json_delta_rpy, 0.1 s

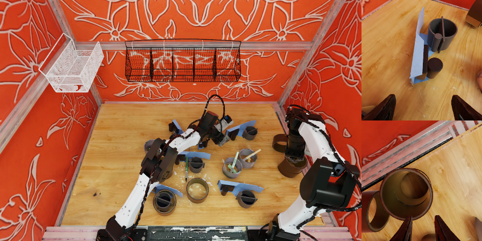R 287 -428 143, -10 -33 -94, -88 46 -7, 31. L 471 -161 61, 35 -72 -60, -89 -46 4, 75. Camera -126 68 894, 64 0 -77, 0 -100 0

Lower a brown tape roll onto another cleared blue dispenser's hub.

{"right": {"position": {"x": -0.4, "y": -1.0, "z": -0.7}, "rotation": {"roll": 0.0, "pitch": 0.1, "yaw": -0.2}, "grip": 0.32}, "left": {"position": {"x": 1.0, "y": -1.4, "z": -2.0}, "grip": 0.82}}
